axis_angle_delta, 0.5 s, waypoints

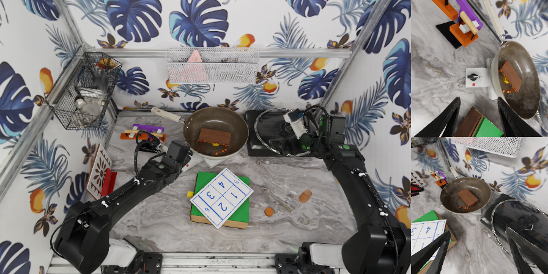R 382 -227 283, 66 56 -50, 64 -77 0, 93. L 356 166 166, 73 2 -68, 49 -71 50, 60. Camera -122 54 902, 62 0 -78, 0 -100 1

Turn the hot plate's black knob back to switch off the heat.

right rotation: 0.58 -0.30 0.76 0.1; gripper: 9.4
left position: 0.0 0.0 -0.2; rotation: 0.42 0.90 0.13 0.4; gripper: 6.0
